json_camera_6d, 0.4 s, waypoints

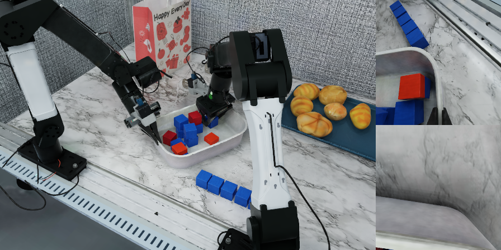R 70 -19 1010, -13 65 75, 77 -41 48, 44. L -81 42 878, 52 85 -4, -84 50 -20, 6. Camera 658, 0 -77 -64
{"right": {"position": [0.070, -0.019, 1.010], "rotation": [-0.618, -0.647, 0.447, 0.775, -0.407, 0.484], "gripper": 0.044}, "left": {"position": [-0.081, 0.042, 0.878], "rotation": [0.146, -0.139, -0.979, -0.842, 0.502, -0.197], "gripper": 0.006}}

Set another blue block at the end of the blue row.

{"right": {"position": [0.071, -0.019, 1.010], "rotation": [-0.617, -0.646, 0.449, 0.777, -0.406, 0.482], "gripper": 0.015}, "left": {"position": [-0.081, 0.042, 0.878], "rotation": [0.146, -0.141, -0.979, -0.842, 0.502, -0.198], "gripper": 0.001}}
